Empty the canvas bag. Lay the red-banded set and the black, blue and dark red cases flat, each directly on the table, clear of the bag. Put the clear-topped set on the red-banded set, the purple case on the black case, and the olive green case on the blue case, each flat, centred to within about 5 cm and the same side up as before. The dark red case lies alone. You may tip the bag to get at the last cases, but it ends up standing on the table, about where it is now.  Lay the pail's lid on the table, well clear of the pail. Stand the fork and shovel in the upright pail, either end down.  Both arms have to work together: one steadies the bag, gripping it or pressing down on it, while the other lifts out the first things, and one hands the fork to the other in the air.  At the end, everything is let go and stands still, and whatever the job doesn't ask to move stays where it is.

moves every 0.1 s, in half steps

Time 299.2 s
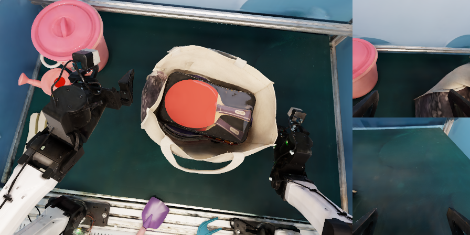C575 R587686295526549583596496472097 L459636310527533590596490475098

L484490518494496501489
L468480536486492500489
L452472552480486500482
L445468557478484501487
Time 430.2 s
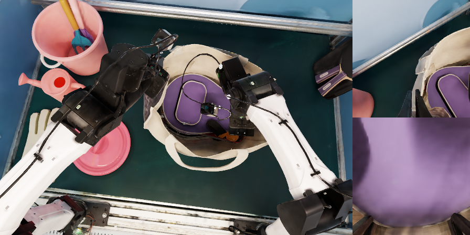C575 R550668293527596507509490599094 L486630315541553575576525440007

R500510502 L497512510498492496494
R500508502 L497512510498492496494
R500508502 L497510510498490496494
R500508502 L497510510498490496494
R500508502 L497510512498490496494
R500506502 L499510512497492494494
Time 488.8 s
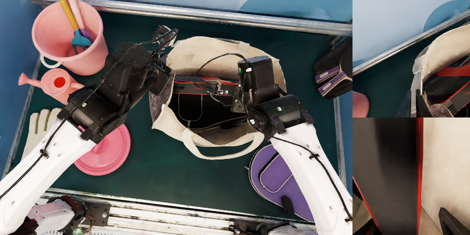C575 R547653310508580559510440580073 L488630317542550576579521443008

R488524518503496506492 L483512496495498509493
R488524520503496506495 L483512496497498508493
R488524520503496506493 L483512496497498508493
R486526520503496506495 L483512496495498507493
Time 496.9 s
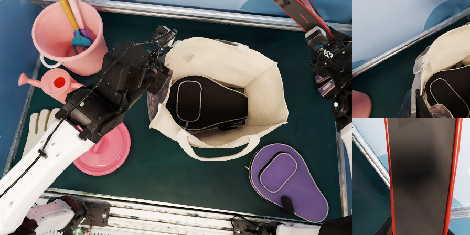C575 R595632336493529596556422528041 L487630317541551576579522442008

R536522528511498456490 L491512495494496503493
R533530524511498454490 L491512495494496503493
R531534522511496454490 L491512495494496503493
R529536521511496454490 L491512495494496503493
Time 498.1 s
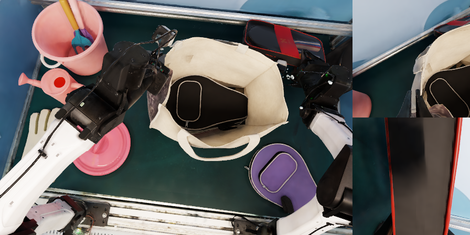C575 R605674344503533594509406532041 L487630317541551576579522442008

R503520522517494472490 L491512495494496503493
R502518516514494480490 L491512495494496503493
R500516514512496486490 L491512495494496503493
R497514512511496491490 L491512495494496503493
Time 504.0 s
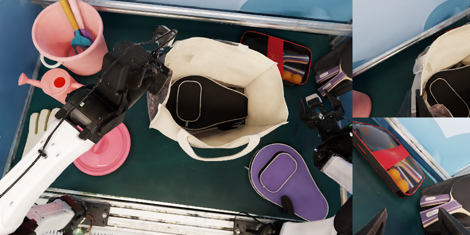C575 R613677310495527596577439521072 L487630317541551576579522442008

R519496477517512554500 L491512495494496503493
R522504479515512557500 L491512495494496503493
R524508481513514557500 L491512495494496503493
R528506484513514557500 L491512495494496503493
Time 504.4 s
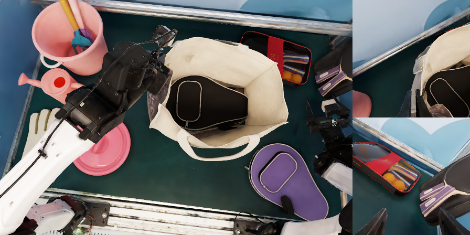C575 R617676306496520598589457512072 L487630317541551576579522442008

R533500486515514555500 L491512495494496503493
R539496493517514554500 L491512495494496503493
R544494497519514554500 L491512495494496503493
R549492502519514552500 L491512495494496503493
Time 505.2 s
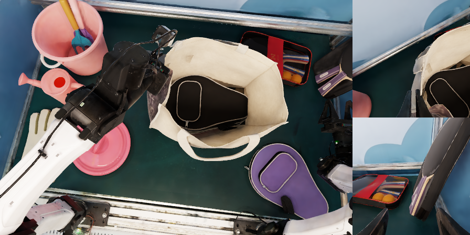C575 R631673304506502600599508494067 L487630317541551576579522442008

R540518513510512547500 L491512495494496503493
R534522512507510541500 L491512495494496503493
R528520511503508528500 L491512495494496503493
R526520511503508522500 L491512495494496503493
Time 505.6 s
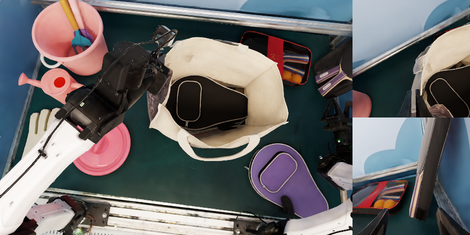C575 R634674305508501600596526493067 L487630317541551576579522442008

R526520511502508520500 L491512495494496503493
R526522513502508520500 L491512495494496503493
R526526513500508520500 L491512495494496503493
R526526513500508520500 L491512495494496503493
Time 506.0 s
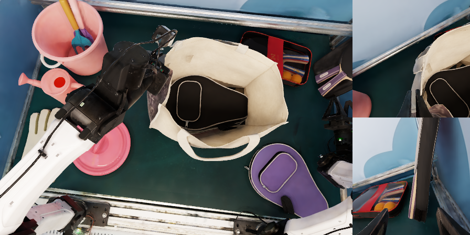C575 R635675306509500600593535492067 L487630317541551576579522442008

R524524511500508516500 L491512495494496503493
R519522510499508512500 L491512495494496503493
R517520506499506506500 L491512495494496503493
R515518506499506504500 L491512495494496503493
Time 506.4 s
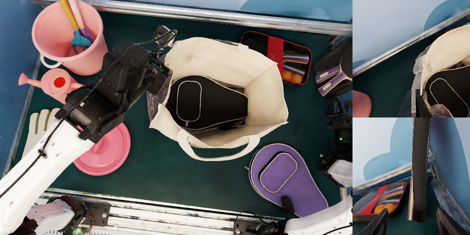C575 R636676307509500600592539491067 L487630317541551576579522442008

R515518506498506502500 L491512495494496503493
R513518506498506502500 L491512495494496503493
R511516505 L491512495494496503493
R506510503 L491512495494496503493
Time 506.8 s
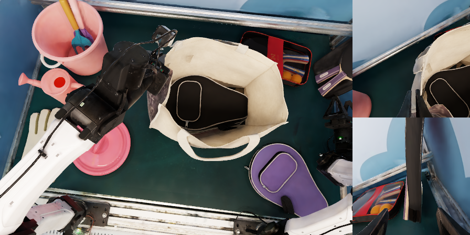C575 R638678307512501599591540489067 L487630317541551576579522442008

R502502504 L491512495494496503493
L491512495494496503493
L491512495494496503493
L491512495494496503493
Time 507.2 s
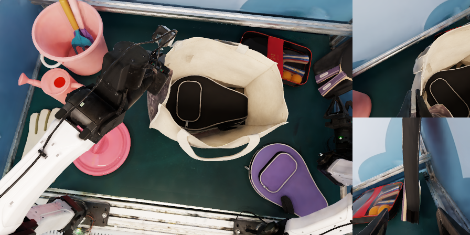C575 R639678308513501599591540488067 L487630317541551576579522442008

L491512495494496503493
L491512495494496503493
R501500522 L491512495494496503493
R504500546 L491512495494496503493
R507502560 L491512495494496503493
R504508562 L491512495494496503493
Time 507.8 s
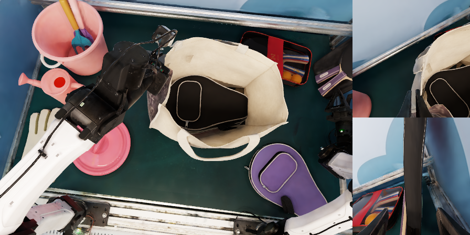C575 R640676314512499599592538490067 L487630317541551576579522442008

R505514554495502505500 L491512495494496503493
R508516549495502505500 L491512495494496503493
R508516549495502505500 L491512495494496503493
R506516550495502505500 L491512495494496503493
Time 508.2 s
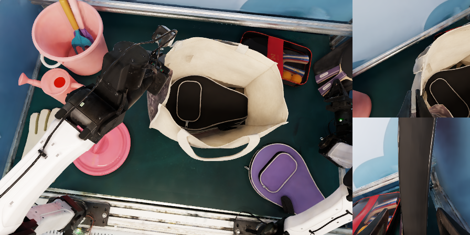C575 R641676323512499599592538489067 L487630317541551576579522442008

R504516534495502505500 L491512495494496503493
R500516518495502505500 L491512495494496503493
R500516504495502505500 L491512495494496503493
R500512502497500504460 L491512495494496503493
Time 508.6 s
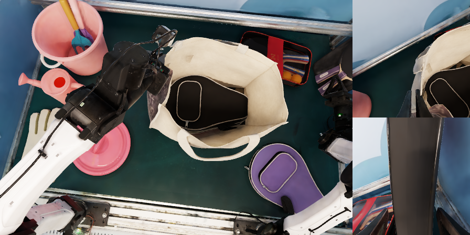C575 R641677326513500599591539488058 L487630317541551576579522442008

R500510500496500502460 L491512495494496503493
R498510500496500502460 L491512495494496503493
R498508500496500502471 L491512495494496503493
R498508500496500502472 L491512495494496503493
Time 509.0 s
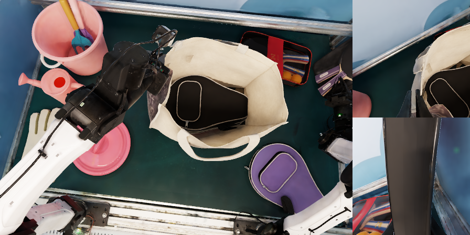C575 R641677326513500599591539488029 L487630317541551576579522442008

R498508500498500502472 L491512495494496503493
R490492501 L491512495494496503493
R484478502 L491512495494496503493
R478466503 L491512495494496503493
R472454503 L491512495494496503493
R474454503 L491512495494496503493
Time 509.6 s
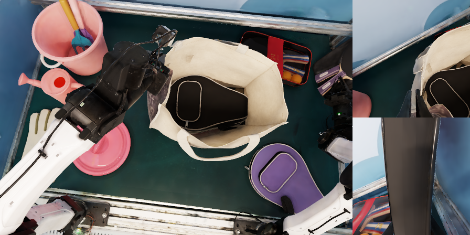C575 R641677326515502599590541485029 L487630317541551576579522442008

R478458501 L491512495494496503493
R480458500504494498490 L491512495494496503493
R480458498505492495490 L491512495494496503493
R480458498505492495490 L491512495494496503493
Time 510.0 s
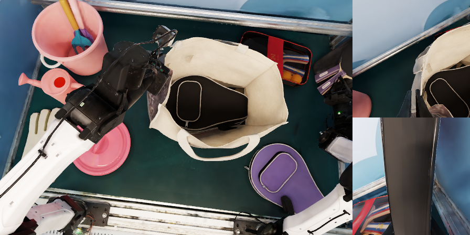C575 R640676327517505598589542483029 L487630317541551576579522442008

R480460498507492495490 L491512495494496503493
R482460500507492495490 L491512495494496503493
R486462502509494493490 L491512495494496503493
R490464503509494493490 L491512495494496503493
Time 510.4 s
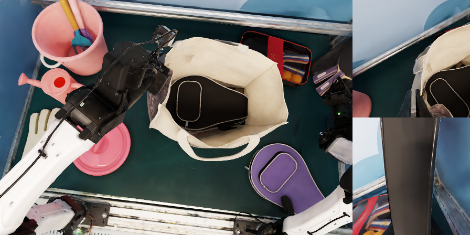C575 R639676326514507599589543484029 L487630317541551576579522442008

R494464503511496493490 L491512495494496503493
R498464502511498493490 L491512495494496503493
R504466501511502491490 L491512495494496503493
R510466501511504491490 L491512495494496503493
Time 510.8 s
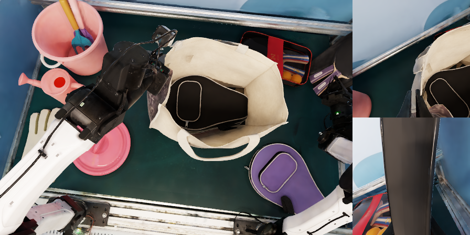C575 R636676327511507599589544488029 L487630317541551576579522442008

R514466498511506491490 L491512495494496503493
R514468498509506491490 L491512495494496503493
R512472499509506493490 L491512495494496503493
R510476499507504495490 L491512495494496503493
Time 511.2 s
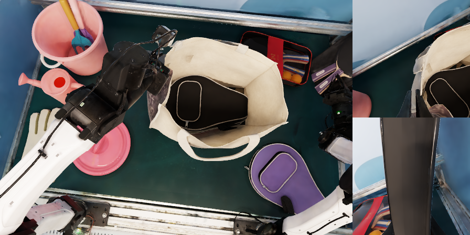C575 R636674327511504599590542488029 L487630317541551576579522442008

R508486501503502496490 L491512495494496503493
R506500501 L491512495494496503493
R504506501 L491512495494496503493
R504508501 L491512495494496503493
R504508501 L491512495494496503493
R504508501 L491512495494496503493
R502508502 L491512495494496503493
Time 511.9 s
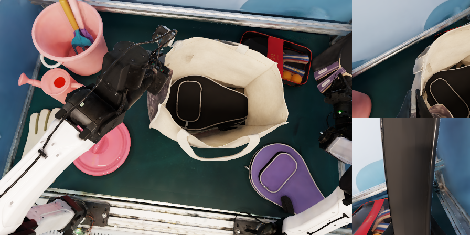C575 R637671327512501599591540489029 L487630317541551576579522442008

R502506502 L491512495494496503493
R502506502 L491512495494496503493
R502506502 L491512495494496503493
R502506500 L491512495494496503493
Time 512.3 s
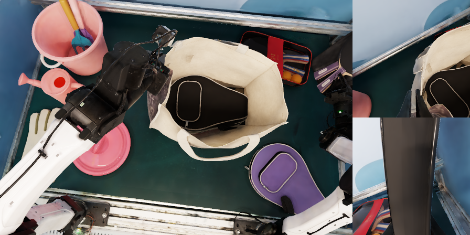C575 R637671327512502599591540489029 L487630317541551576579522442008

R502504500 L491512495494496503493
R500504500 L491512495494496503493
L491512495494496503493
L491512495494496503493
L491512495494496503493
R507496493496502484490 L491512495494496503493
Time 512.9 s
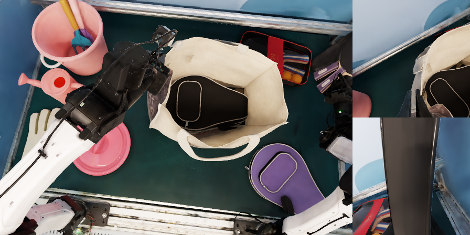C575 R637671327512502599591540488029 L487630317541551576579522442008

R514488486494504468490 L491512495494496503493
R512480484490504455490 L491512495494496503493
R506470485490504449490 L491512495494496503493
R491464493489500443490 L491512495494496503493
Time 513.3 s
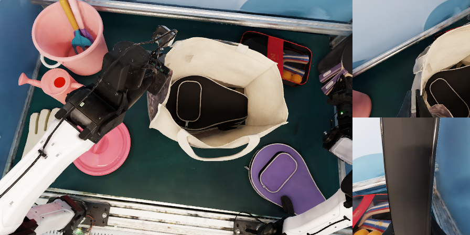C575 R639670326514504599597521485029 L487630317541551576579522442008

R480468498487498443490 L491512495494496503493
R470480504485496443490 L491512495494496503493
R466492504483496446490 L491512495494496503493
R457496511481494446490 L491512495494496503493
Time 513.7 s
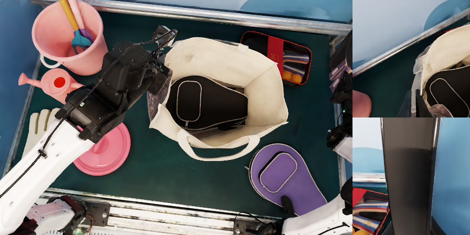C575 R637665327515505599599491486029 L487630317541551576579522442008

R453496514481492446490 L491512495494496503493
R453492514481492446490 L491512495494496503493
R456486516483492446490 L491512495494496503493
R458484515483494448490 L491512495494496503493
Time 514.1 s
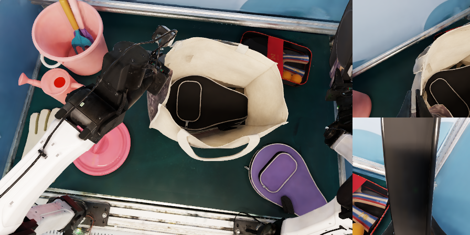C575 R631664329512509599592463492029 L487630317541551576579522442008

R456480518485494447490 L491512495494496503493
R456478521485494447490 L491512495494496503493
R455474524487492445490 L491512495494496503493
R457472523487492445490 L491512495494496503493
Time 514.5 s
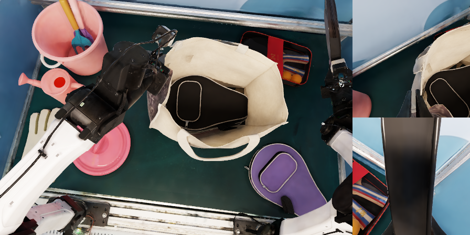C575 R625663332512514598579439499029 L487630317541551576579522442008

R457470523487492445490 L491512495494496503493
R456472521487492445490 L491512495494496503493
R455472524487492447490 L491512495494496503493
R455478524485492447490 L491512495494496503493
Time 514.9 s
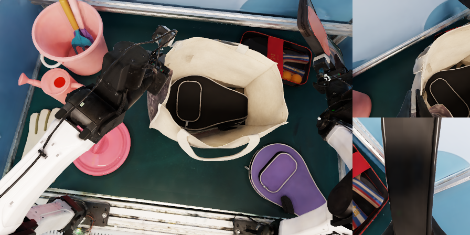C575 R619661336512517598558419507029 L487630317541551576579522442008

R455480524485492447490 L491512495494496503493
R453484524485492447490 L491512495494496503493
R455484524486492449490 L491512495494496503493
R455484528486492449490 L491512495494496503493
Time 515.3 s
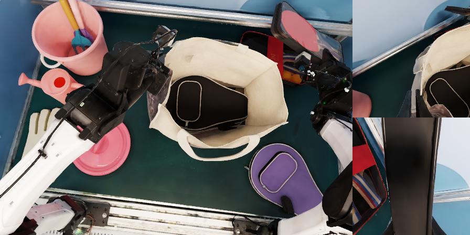C575 R613661340512523597534408517029 L487630317541551576579522442008

R455482530486492449490 L491512495494496503493
R454488532488490449490 L491512495494496503493
R452500534490490451490 L491512495494496503493
R463534525492492467490 L491512495494496503493
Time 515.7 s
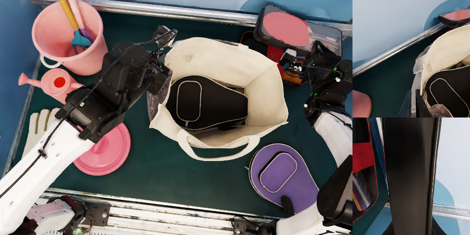C575 R606659345513524596507403523029 L487630317541551576579522442008

R474566515494492483490 L491512495494496503493
R487594508491496495490 L491512495494496503493
R490608501490496503490 L491512495494496503493
R491604495491498507490 L491512495494496503493
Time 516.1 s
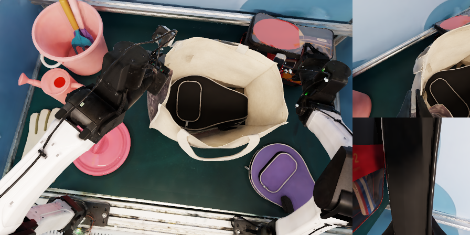C575 R604666346513526596499403526029 L487630317541551576579522442008

R489594495493498509490 L491512495494496503493
R489592493477498509525 L491512495494496503493
R489598491459498511525 L491512495494496503493
R488608487441498513529 L491512495494496503493
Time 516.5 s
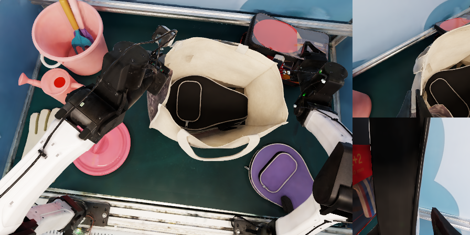C575 R605669347513527595500404528054 L487630317541551576579522442008

R488612485430500517508 L491512495494496503493
R483612464437498516500 L491512495494496503493
R479618440447498515500 L491512495494496503493
R474622421455498514500 L491512495494496503493
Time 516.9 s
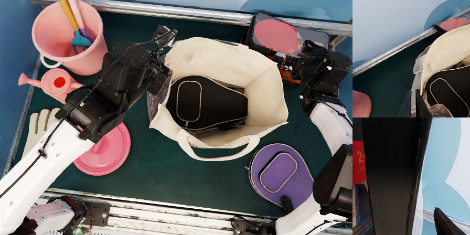C575 R605672347513542590502409542060 L487630317541551576579522442008

R471606415463498513500 L491512495494496503493
R474568421473498511500 L491512495494496503493
R479538428479498509500 L491512495494496503493
R482506432483498508500 L491512495494496503493
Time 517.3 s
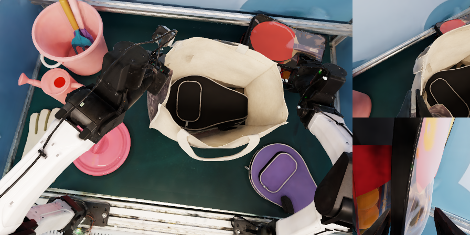C575 R603675338512548587502412548060 L487630317541551576579522442008

R485490431483498508500 L491512495494496503493
R486490433481498510500 L491512495494496503493
R486502435477498511500 L491512495494496503493
R481554442469498514500 L491512495494496503493
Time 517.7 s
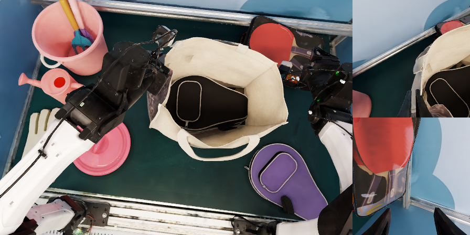C575 R603657334514538591499408539060 L487630317541551576579522442008

R480598452462498517500 L491512495494496503493
R481622458460498517500 L491512495494496503493
R483624460460498517500 L491512495494496503493
R483620462462498517500 L491512495494496503493
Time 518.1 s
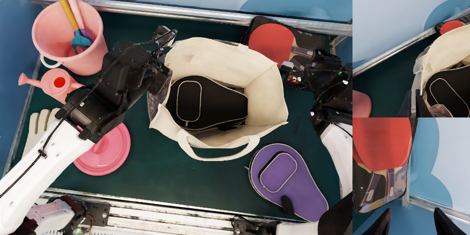C575 R603657333514540591500408540060 L487630317541551576579522442008

R483616462462498517500 L491512495494496503493
R484604466466498516500 L491512495494496503493
R489582475471498514500 L491512495494496503493
R492560483479500511500 L491512495494496503493
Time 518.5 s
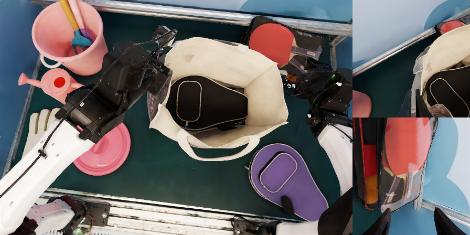C575 R601666329511550586503414550060 L487630317541551576579522442008

R497538488487500508500 L491512495494496503493
R499518494492502503500 L491512495494496503493
R500504498 L491512495494496503493
L491512495494496503493
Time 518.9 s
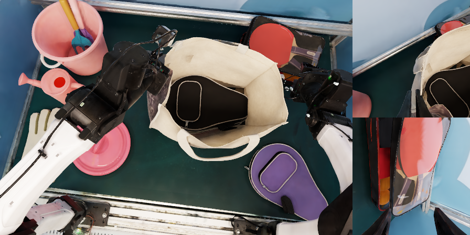C575 R600670327509555583506416555060 L487630317541551576579522442008

R502496502 L491512495494496503493
R502496504 L491512495494496503493
R502496504 L491512495494496503493
R502496504 L491512495494496503493
R502494504 L491512495494496503493
R500494504 L491512495494496503493
R500494504 L491512495494496503493
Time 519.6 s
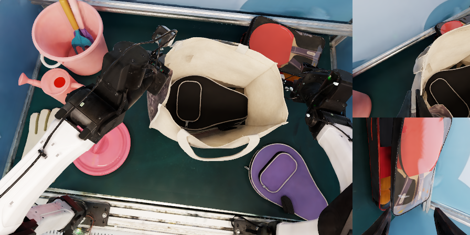C575 R601670327510555583506417555060 L487630317541551576579522442008

R500494504 L491512495494496503493
R499494504 L491512495494496503493
R499494504 L491512495494496503493
R508476503510502515494 L491512495494496503493
R521458504518506528494 L491512495494496503493
R531438506525508539491 L491512495494496503493
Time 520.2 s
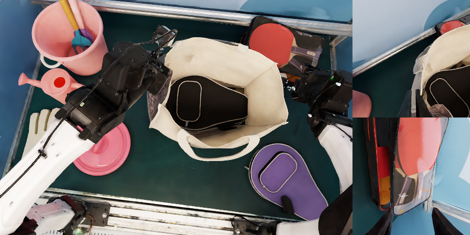C575 R603669327509554584513416553054 L487630317541551576579522442008

R538422511532510544494 L491512495494496503493
R540416513534510546490 L491512495494496503493
R538418511534508548493 L491512495494496503493
R540428511530508551490 L491512495494496503493
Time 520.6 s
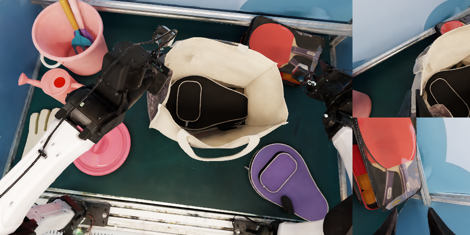C575 R610662328506546589532415541043 L487630317541551576579522442008

R544436511528508551493 L491512495494496503493
R544450517527508553489 L491512495494496503493
R545466519525508553493 L491512495494496503493
R545480523523508556489 L491512495494496503493
